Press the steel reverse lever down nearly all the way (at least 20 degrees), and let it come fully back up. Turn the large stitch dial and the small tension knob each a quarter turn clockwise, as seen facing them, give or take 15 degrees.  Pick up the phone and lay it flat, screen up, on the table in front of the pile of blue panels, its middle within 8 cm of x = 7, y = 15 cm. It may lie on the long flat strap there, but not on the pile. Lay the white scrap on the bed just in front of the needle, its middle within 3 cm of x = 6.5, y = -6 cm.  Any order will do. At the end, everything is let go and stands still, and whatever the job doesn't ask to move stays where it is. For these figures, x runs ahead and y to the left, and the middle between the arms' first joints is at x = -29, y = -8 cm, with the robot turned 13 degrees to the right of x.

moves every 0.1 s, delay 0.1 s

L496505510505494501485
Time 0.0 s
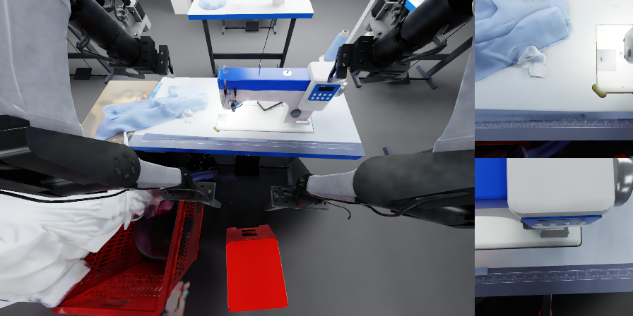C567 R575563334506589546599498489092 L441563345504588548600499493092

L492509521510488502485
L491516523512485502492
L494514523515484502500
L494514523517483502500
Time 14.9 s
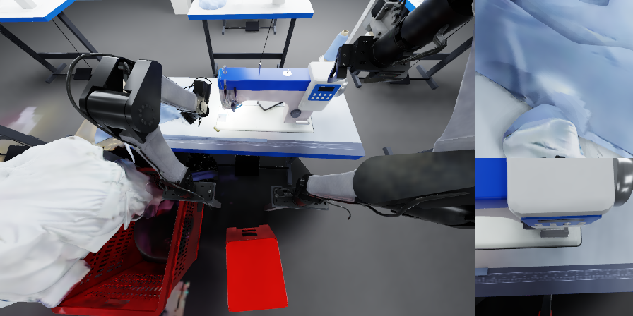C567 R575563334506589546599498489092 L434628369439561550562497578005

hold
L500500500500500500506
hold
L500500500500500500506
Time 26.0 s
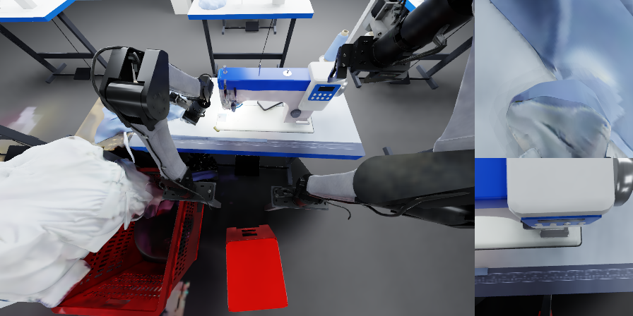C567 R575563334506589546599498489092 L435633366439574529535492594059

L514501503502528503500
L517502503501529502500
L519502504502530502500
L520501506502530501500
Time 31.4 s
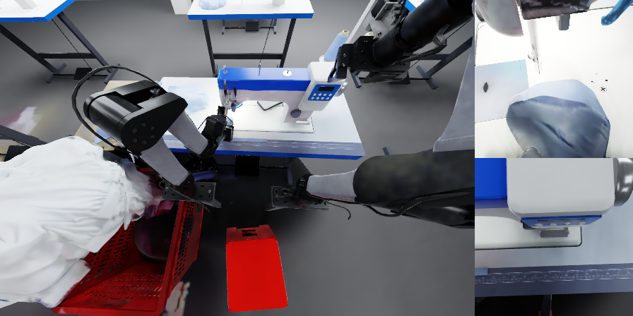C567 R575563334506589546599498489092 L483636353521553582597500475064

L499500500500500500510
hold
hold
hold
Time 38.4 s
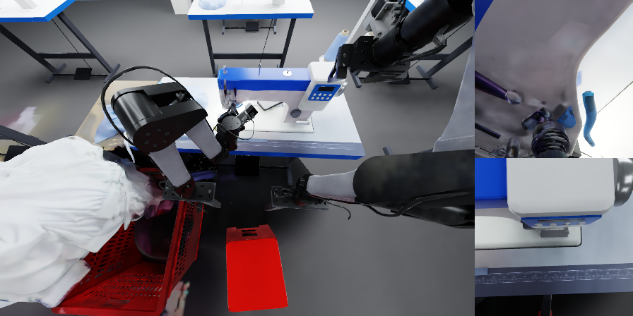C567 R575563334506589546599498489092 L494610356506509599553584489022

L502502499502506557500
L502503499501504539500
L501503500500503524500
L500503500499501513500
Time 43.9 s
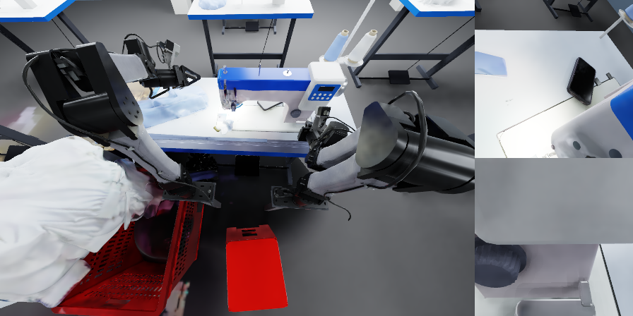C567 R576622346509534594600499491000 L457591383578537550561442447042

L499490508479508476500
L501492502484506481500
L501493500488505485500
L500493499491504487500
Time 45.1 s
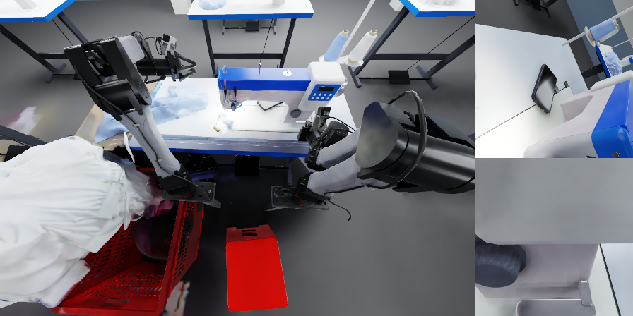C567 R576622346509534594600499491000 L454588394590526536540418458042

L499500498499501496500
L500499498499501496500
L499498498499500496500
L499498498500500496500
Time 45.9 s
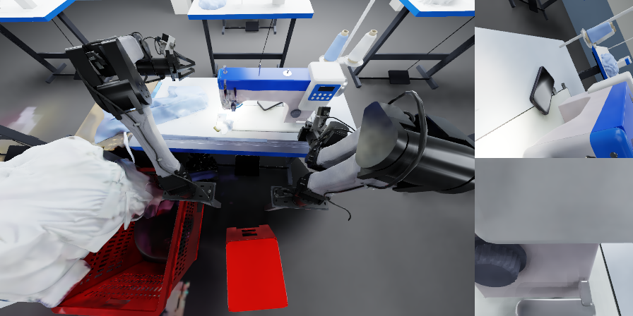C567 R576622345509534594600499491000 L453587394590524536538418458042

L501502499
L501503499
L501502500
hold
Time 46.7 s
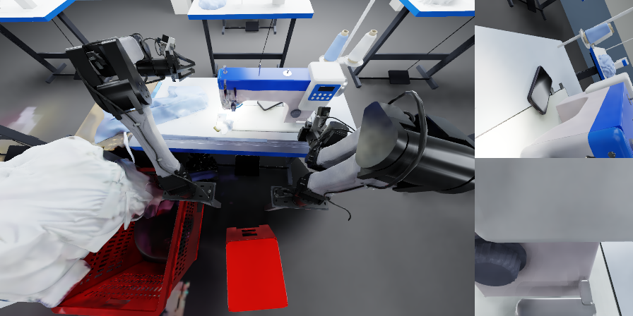C567 R576623345508535593600500491000 L453587393591523535537416460042

R504493524507501497500
R503483530512499495500
R503484526513499495500
R503488519512500496500
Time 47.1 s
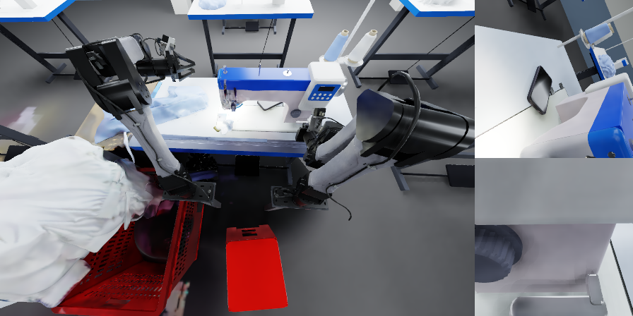C567 R576629349508538592600500492000 L453587393591523535537416460042

R502491514510500497500
R502490513510500497500
R502489512509500497500
R502490511508500498500
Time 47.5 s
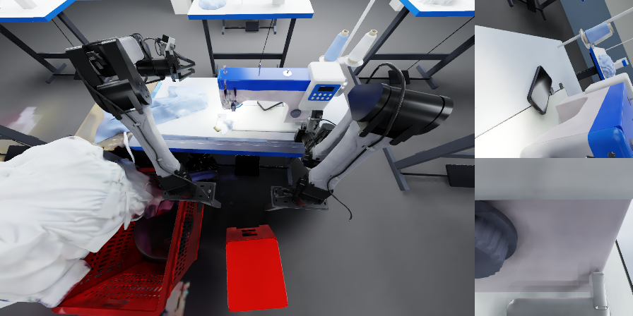C567 R576632349508537593600499492000 L453587393591523535537416460042

R501491510506500498500
R501493509505500499500
R501495508503500499500
R500498508
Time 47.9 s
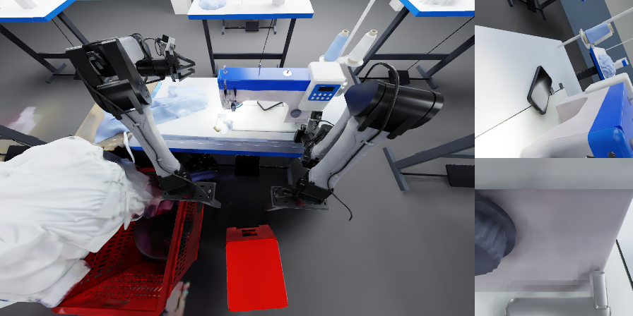C567 R576633350508536593600499492000 L453587393591523535537416460042

R500498507502500500500
R500497508
R501493509503500499500
R501493509503500499500
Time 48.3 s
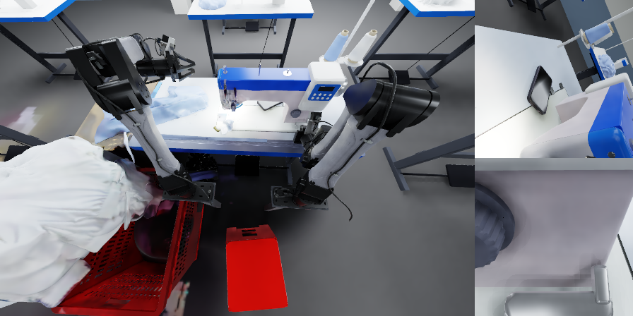C567 R576634349508537593600499492000 L453587393591523535537416460042

R501493509503500499500
R501493509503500499500
R501493508503500499500
R501492508504500499500
R501493508504500499500
R501493508504500499500
R501492508504500499500
R501492508504500499500
R501493508504500499500
R501493508504500499500
R501486506505500498540
R501480503507500496540
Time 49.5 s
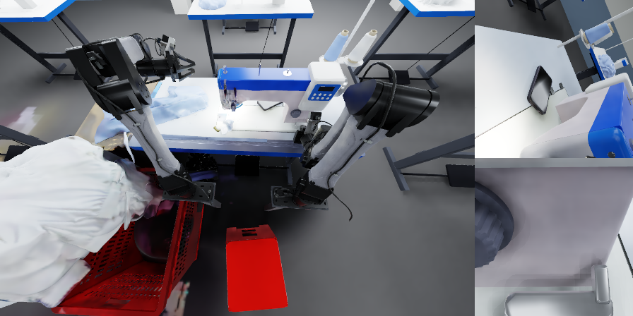C567 R575634349507537593600500492006 L453587393591523535537416460042

R506472499507503492540
R511464494508505488516
R508462492508506481508
R501474488504507477500
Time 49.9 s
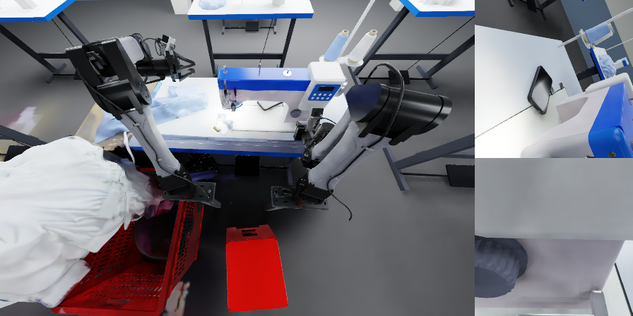C567 R576626350510529595599494491052 L453588393591523535537416460042

R491490489499505475500
R487493492498505474500
R487497495498503477500
R489499497497502481500
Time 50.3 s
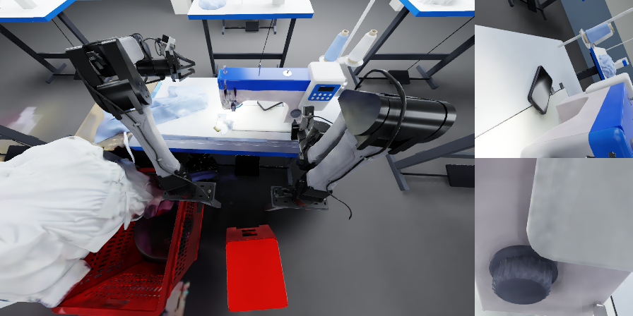C567 R570622350515526595596474492053 L453588393591523535537416460042

R497500496498502486500
R500499501499502492500
R501498505501501495500
R499497508501499497500
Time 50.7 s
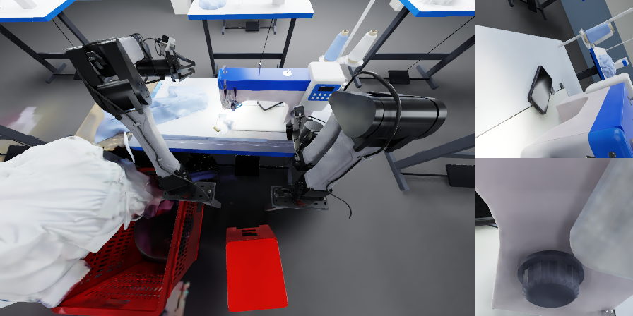C567 R566622350518526595593464492053 L453588393591523535537416460042

R498499507
R499499506
R500502506
R501504506499500498500
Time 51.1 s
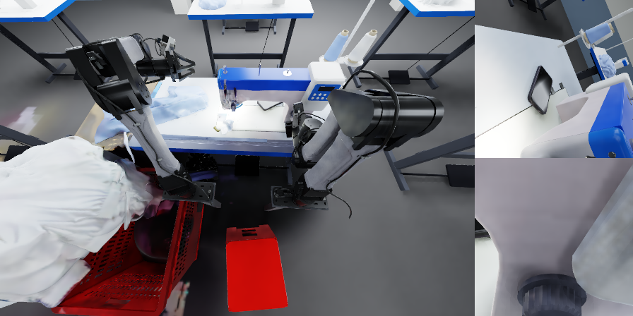C567 R566620354517523596593464492053 L453588393591523535537416460042

R501505506
R501505505
R501502503
R501503500
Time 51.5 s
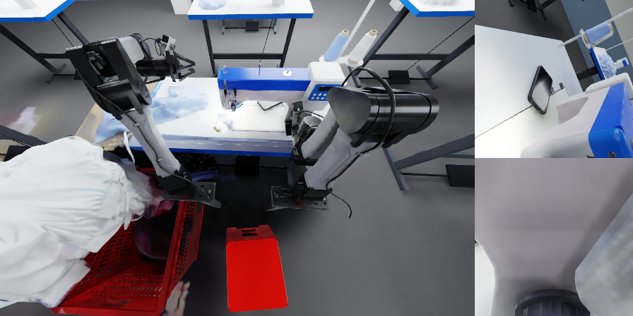C567 R566620356518523596593464492053 L453588393591523535537416460042

R501504498
R501505497
R501504498
R501504498
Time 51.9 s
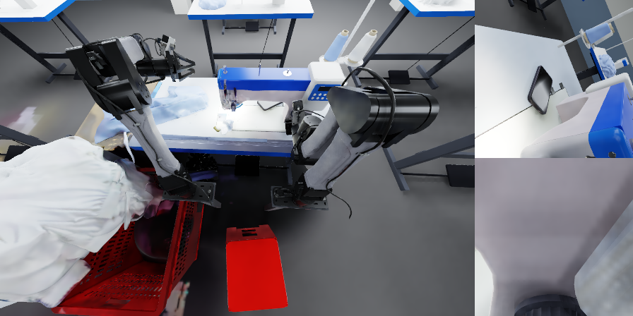C567 R566621356518523596593464492053 L453588393591523535537416460042

R501504498
R501503498
R501503498
R501502498
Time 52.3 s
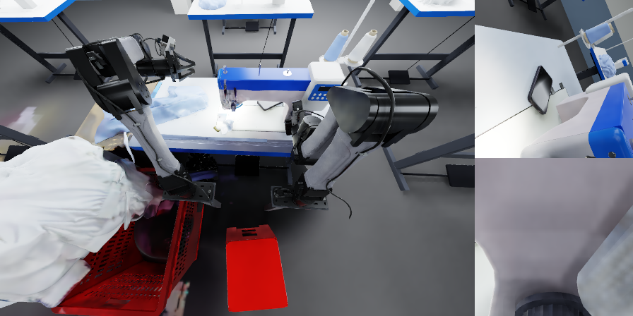C567 R566621356518524596592462492053 L453588393591523535537416460042

R501502498
hold
hold
hold
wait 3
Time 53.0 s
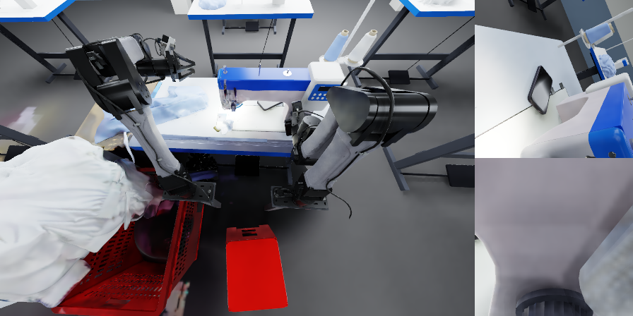C567 R566622356518524595592462493053 L453588393591523535537416460042

hold
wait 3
R500498500501500500494
R500498500501500500494
R500498500501500500488
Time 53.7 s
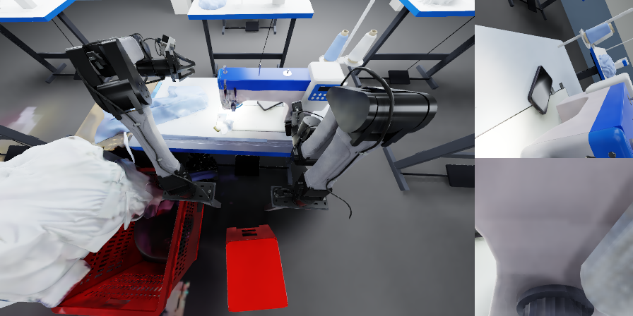C567 R566622356518525595592462493048 L453588393591523535537416460042

R500498501502500500488
R500498501502500500488
R500498501501500500488
R500498501501500500494
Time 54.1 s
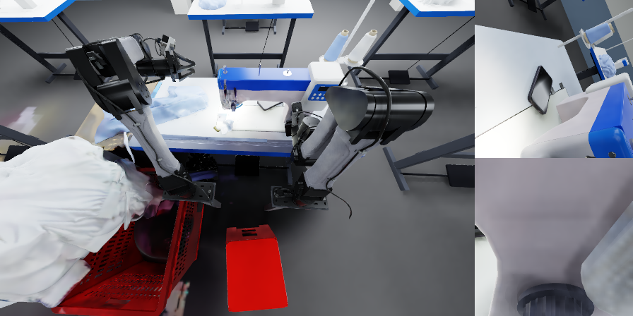C567 R566622356518524595592461493041 L453588393591523535537416460042

R500498501501500500494
R500498501501500509494
R500498501502500517504
R498498501502500525500
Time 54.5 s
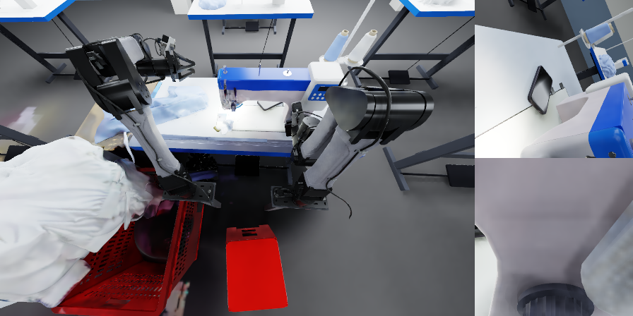C567 R566622356517524595593463493041 L453588393591523535537416460042

R498498501502500529500
R498498501502500531500
R498498501502500532500
R498498501502500533500
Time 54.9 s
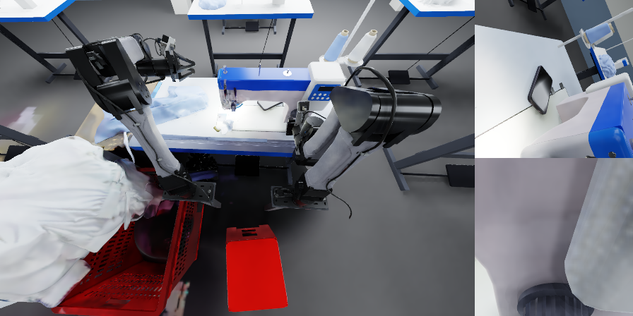C567 R566622356511525596599485492041 L453588393591523535537416460042

R499498501502500533500
R499498501502500533500
R499498501501500533500
R499498501501500532500
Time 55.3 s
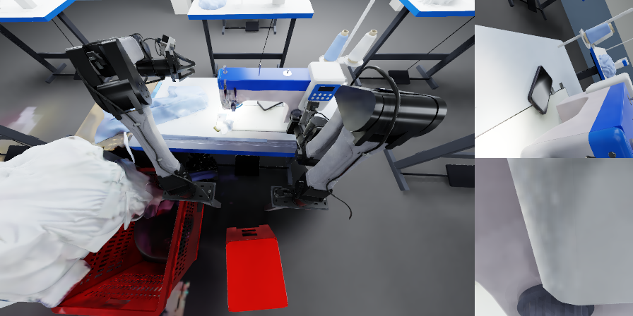C567 R565622356504526597599514492041 L453588393591523535537416460042

R499498501502500532500
R499498501502500532500
R500498501502500532500
R500498501502500532500
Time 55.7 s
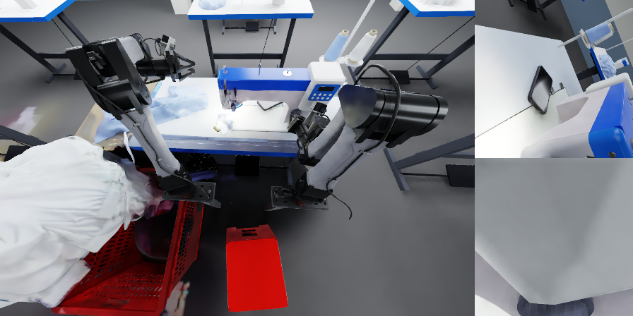C567 R565622356496524597589545492040 L453588393591523535537416460042

R500498501502500532500
R500499501500500532500
R500499501499500532500
R500499501498501533500
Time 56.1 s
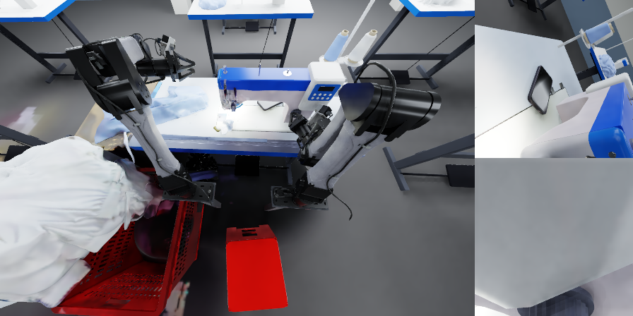C567 R565622356490521597573568493040 L453588393591523535537416460042

R501499501497501533500
R501500501497501533500
R501500502497502533500
R501500502498502525500
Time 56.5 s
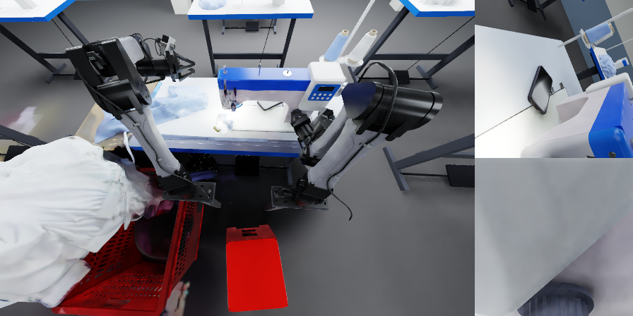C567 R565622355486520597554583491040 L453588393591523535537416460042

R501501502498501517500
R502501502499501511500
R502501502500500507500
R502501502500500505500
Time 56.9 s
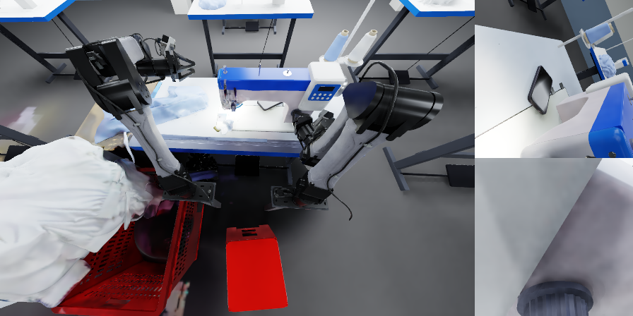C567 R565622355485519597542590489040 L453588393591523535537416460042

R502502503500500504500
R502502503500500503500
R502501503
R502502502
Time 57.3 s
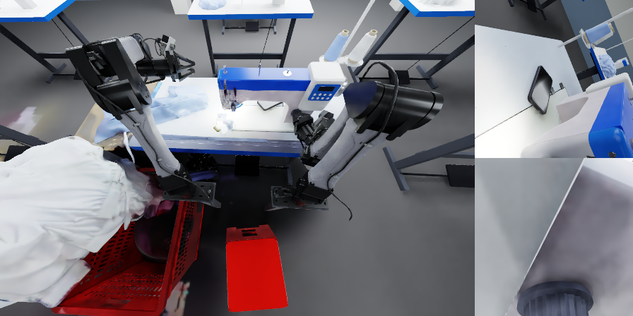C567 R565622355483519597538592489040 L453588393591523535537416460042

R502502502
R501502502
R502502502
R502502502
R502502502500501499514
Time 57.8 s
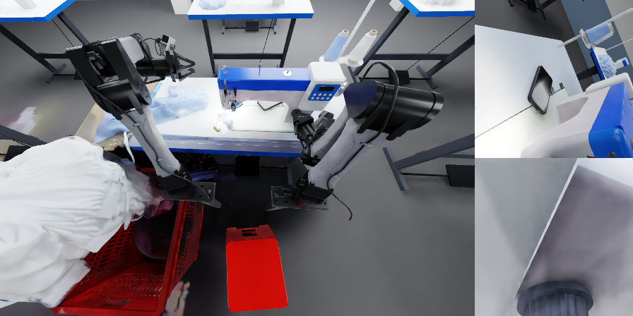C567 R565622355483519597537592489040 L453588393591523535537416460042

R502502502500501499512
R501502501499501499508
R499504497
R498504496
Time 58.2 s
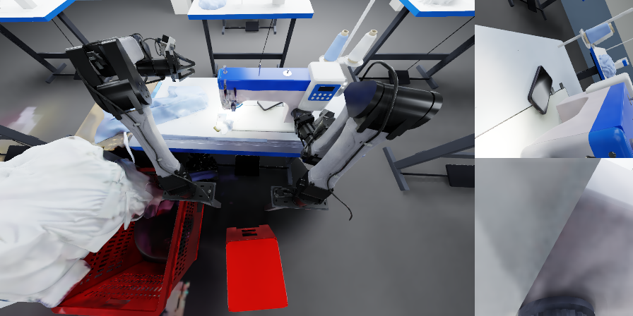C567 R566622357484518597537592489051 L453588393591523535537416460042

R498502496
R497501493
R497501489
R496499485499499498500
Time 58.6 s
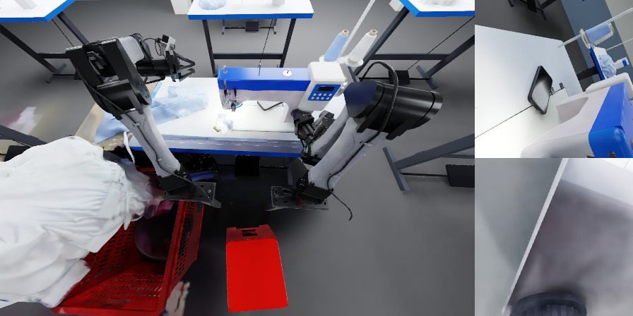C567 R566623356484520597537592487051 L453588393591523535537416460042

R495498483499498498500
R493494481501494490500
R492489482504489483500
R496489482502489480500
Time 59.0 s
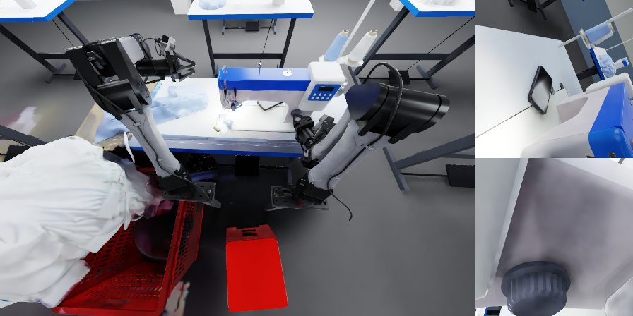C567 R566624351486523596539590484051 L453588393591523535537416460042

R500493481497490480500
R498500482490495486500
R494508483483499493500
R488515482477502497500
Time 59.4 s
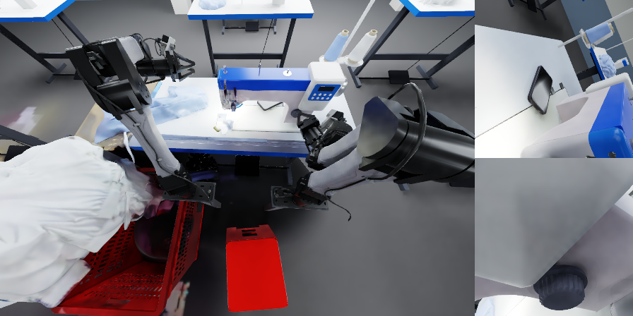C567 R568616346488525596557581486051 L453588393591523535537416460042

R486516483474505498500
R487499488476507495500
R491486490479509492500
R491471493482510489500
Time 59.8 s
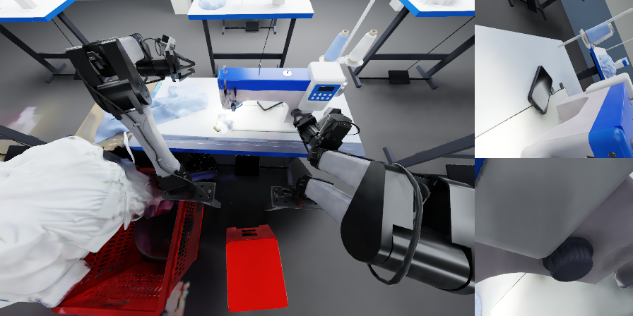C567 R563613344491539592559576473051 L453588393591523535537416460042

R490463493483510488500
R482458497485503489500
R477453500487496490500
R476452506488491491500
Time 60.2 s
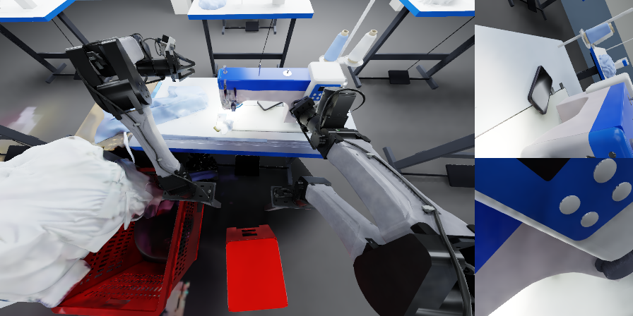C567 R556597346498548588567566465051 L453588393591523535537416460042

R476454512487488490500
R476456520487487489500
R475456526488487489500
R477467529489488490500
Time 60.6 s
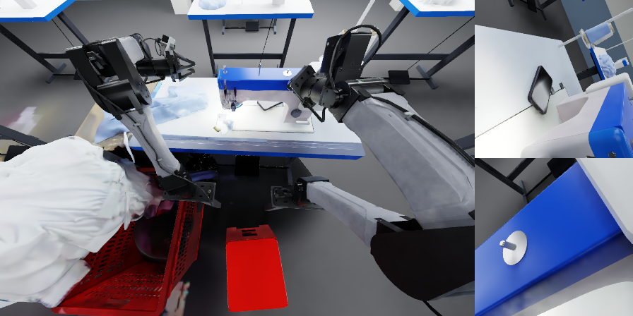C567 R548578355493558581576556467051 L453588393591523535537416460042

R480477529490489490500
R483486527491490491500
R487491517493493493500
R487494520494493494500
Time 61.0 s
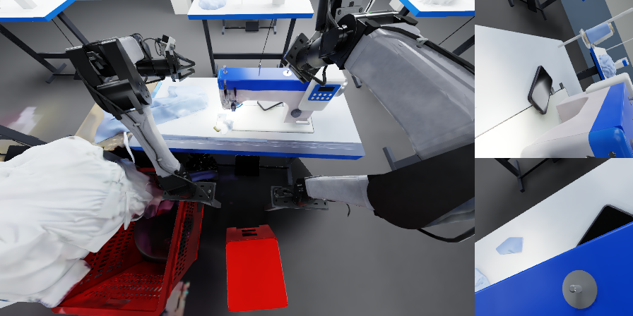C567 R544572366491565576582548469051 L453588393591523535537416460042

R486497526494493494500
R483498536494493494500
R483505538494493494500
R484510536493493494500
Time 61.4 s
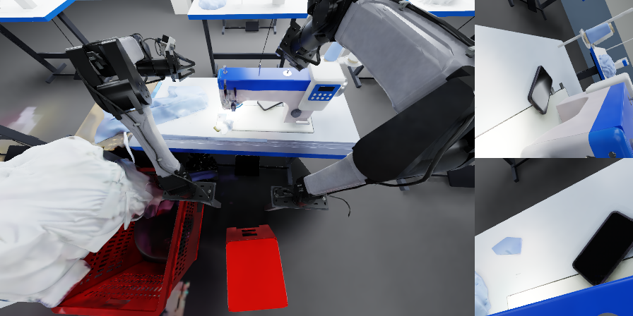C567 R541571376490570571585542470051 L453588393591523535537416460042

R486511533493494494500
R487514532493494495500
R486518531492494495500
R488518526493495496500
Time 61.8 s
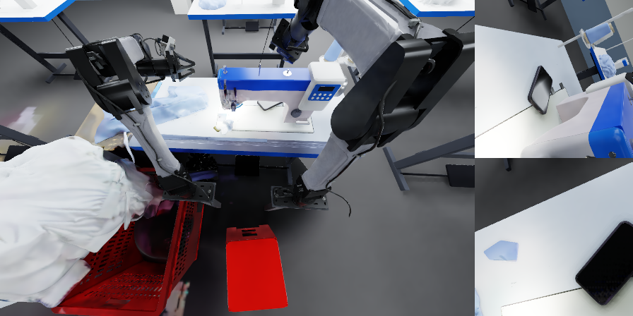C567 R538576389491575565588537470051 L453588393591523535537416460042

R488522526493496496500
R488525524492496497500
R488520520493497497500
R489526519493498498500
